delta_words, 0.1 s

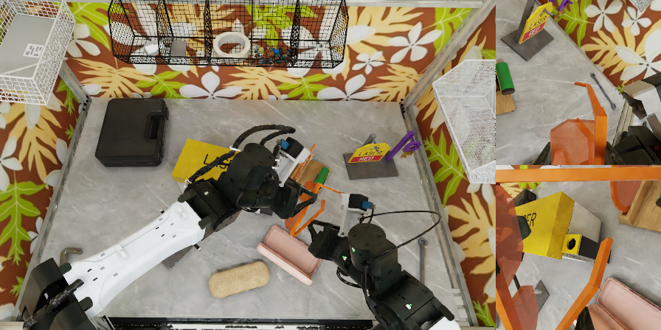R 150 643 180, -44 57 69, 78 63 -2, 0. L 132 585 232, 86 47 18, 45 -56 -69, 38. Camera 834, 1 89 46, 100 -1 0

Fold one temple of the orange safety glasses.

R left 10 up 19 away 9 ccw 1 L right 1 up 1 near 3 tipnear 1 cw 1 close 7
